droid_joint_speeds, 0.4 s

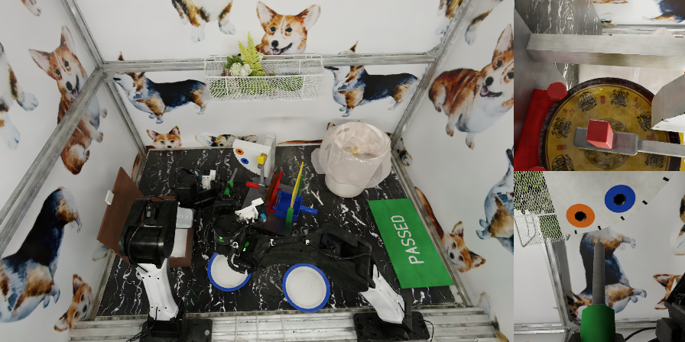R joints 69 128 90 45 69 89, 342 152 238, 100 2 2, 2 7 -100, 18. L joints -4 112 48 46 56 -74, 423 135 127, 46 -87 -18, 8 -16 98, 42. Camera -128 69 894, 63 -1 -77, -3 -100 -1

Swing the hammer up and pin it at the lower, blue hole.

[-0.02, -0.19, -0.28, -0.14, -0.20, -0.06, 1.00, -0.15, 0.27, 0.06, 0.50, -0.11, -0.24, 0.53]
